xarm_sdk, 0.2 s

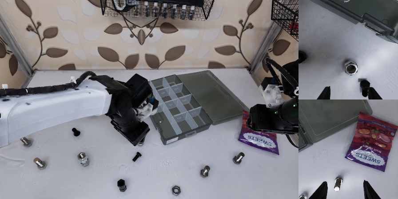R 296 -345 142, 40 -6 -91, -14 -99 0, 50. L 316 21 63, 13 -16 -98, -70 -71 2, 50. Camera 10 -13 571, 68 -2 -74, -3 -100 0
right.set_servo_cartesian([296.0, -345.0, 141.8, 179.9, -24.0, -8.0])
right.set_gripper_position(449)
left.set_servo_cartesian([316.1, 20.9, 62.9, 178.6, -12.1, -44.3])
left.set_gripper_position(453)

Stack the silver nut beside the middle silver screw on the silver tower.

right.set_servo_cartesian([296.3, -344.9, 142.0, 180.0, -23.9, -8.0])
right.set_gripper_position(447)
left.set_servo_cartesian([320.9, 14.7, 58.9, 179.7, -12.7, -43.9])
left.set_gripper_position(463)
